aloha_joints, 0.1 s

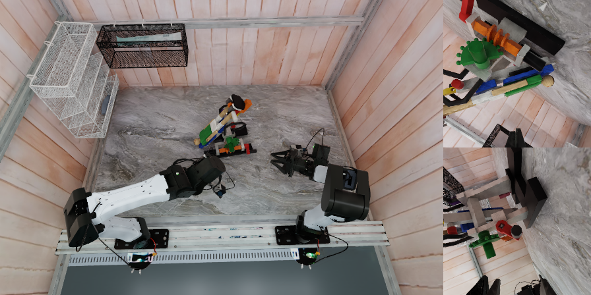R joints -16 88 25 11 -71 58, 290 -221 84, 45 86 -26, -39 -7 -92, 34. L joints -65 76 60 -36 -39 98, 237 44 196, 77 -17 -62, -26 80 -54, 0. Camera -148 -5 966, 49 0 -87, -2 -100 -1
[-1.136, 1.323, 1.050, -0.627, -0.684, 1.703, 0.00, -0.284, 1.536, 0.443, 0.194, -1.246, 1.012, 0.37]

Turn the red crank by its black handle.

[-1.142, 1.317, 1.061, -0.625, -0.691, 1.701, 0.00, -0.284, 1.536, 0.457, 0.213, -1.263, 1.020, 0.37]
